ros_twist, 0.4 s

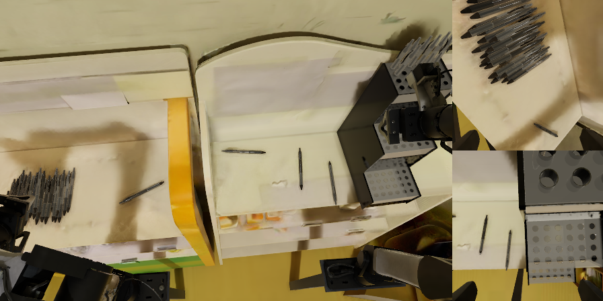R 275 -355 303, 47 -1 -88, 2 -100 1, 92. L 172 521 159, 60 -3 -80, 75 -32 58, 92. Camera -37 50 876, 44 -2 -90, -7 -100 -1

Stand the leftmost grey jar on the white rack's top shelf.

right_twist: {linear: {x: 0.000, y: 0.000, z: 0.000}, angular: {x: 0.00, y: 0.00, z: 0.00}}
right_gripper: {position: 0.092}
left_twist: {linear: {x: -0.088, y: 0.074, z: -0.092}, angular: {x: -0.38, y: -0.17, z: 0.60}}
left_gripper: {position: 0.092}
